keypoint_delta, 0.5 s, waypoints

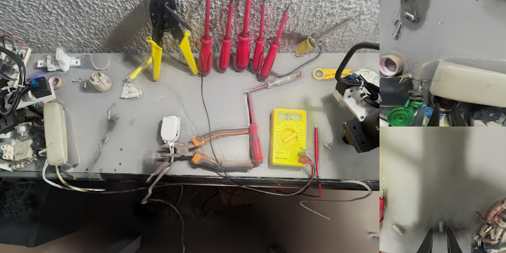R 323 595 101, 0 100 -2, 93 1 38, 16. L -382 563 154, 24 97 7, 35 -2 -94, 13. Camera 609, -5 98 21, 100 5 0

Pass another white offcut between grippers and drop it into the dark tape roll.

R500502502516501505486500493 L510439488498499536502492527
